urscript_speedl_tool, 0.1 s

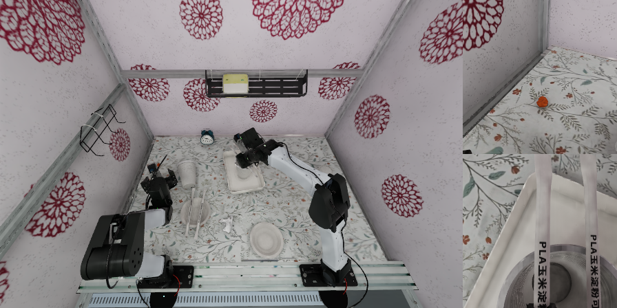R 50 652 503, -30 83 47, 84 -1 55, 8. L -341 674 433, -45 24 86, 89 1 46, 91. Camera 800, 0 77 64, 100 0 0

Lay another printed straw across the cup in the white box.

speedl(in_tool([-0.024, 0.008, 0.029, 0.03, -0.03, 0.01]), a=5) # right
rq_move(246) # right
speedl(in_tool([0.000, 0.000, 0.000, 0.00, 0.00, 0.00]), a=5) # left
rq_move(0) # left
